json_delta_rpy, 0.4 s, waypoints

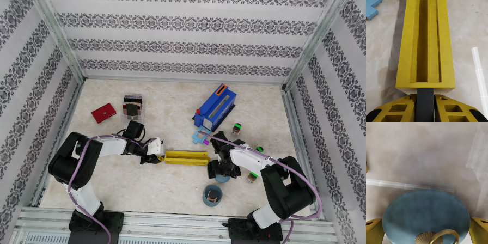R 212 -188 17, 0 0 -100, 15 -99 0, 74. L 274 77 30, 2 -76 -65, -100 0 -3, 12. Camera -121 -27 954, 53 2 -85, 5 -100 1

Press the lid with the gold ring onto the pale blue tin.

{"right": {"position": {"x": -2.1, "y": 1.7, "z": 46.7}, "rotation": {"roll": 0.2, "pitch": 0.0, "yaw": 0.3}, "grip": 0.72}, "left": {"position": {"x": -1.7, "y": 0.9, "z": -0.7}, "rotation": {"roll": 0.8, "pitch": 1.5, "yaw": 0.5}, "grip": 0.00}}
